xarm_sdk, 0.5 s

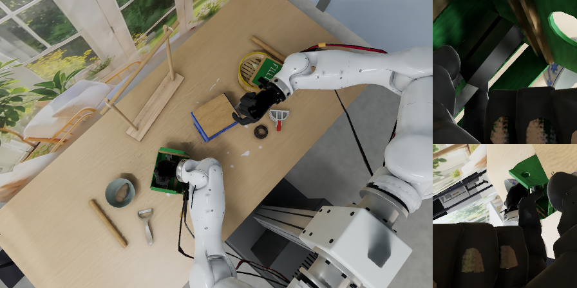R 420 -149 207, 33 33 -88, -5 -93 -37, 18, tips -2 -138 175, 3 -175 180, 3 -140 115, 13 -136 104, 23 -130 90. L 493 178 26, -5 10 -99, 79 61 2, 12, tips -20 139 180, -20 173 182, -9 137 114, 2 136 103, 13 133 91. Camera 287 129 1130, 12 -16 -98, -75 -66 1
right.set_servo_cartesian([420.3, -149.5, 207.4, -157.3, -16.9, -10.2])
right.set_gripper_position(157)
right.move_thumb(-2.0, -138.0, 175.0)
right.move_index(2.7, -175.4, 179.8)
right.move_middle(3.4, -139.5, 114.5)
right.move_ring(12.7, -136.3, 103.7)
right.move_little(22.7, -130.2, 90.5)
left.set_servo_cartesian([492.8, 177.7, 26.3, 178.6, -6.2, 128.1])
left.set_gripper_position(110)
left.move_thumb(-19.7, 138.7, 180.2)
left.move_index(-19.9, 173.5, 182.1)
left.move_middle(-8.7, 136.8, 113.8)
left.move_ring(2.0, 135.7, 103.1)
left.move_little(12.9, 132.6, 90.6)

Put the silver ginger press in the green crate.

right.set_servo_cartesian([420.5, -149.4, 207.4, -157.3, -16.9, -10.2])
right.set_gripper_position(182)
right.move_thumb(-1.1, -138.4, 174.7)
right.move_index(3.0, -174.7, 179.5)
right.move_ring(12.8, -136.3, 103.7)
right.move_little(22.6, -130.2, 90.4)
left.set_servo_cartesian([491.2, 177.3, 21.5, 178.6, -6.3, 128.4])
left.set_gripper_position(176)
left.move_thumb(-20.0, 139.1, 180.1)
left.move_index(-20.0, 173.5, 182.1)
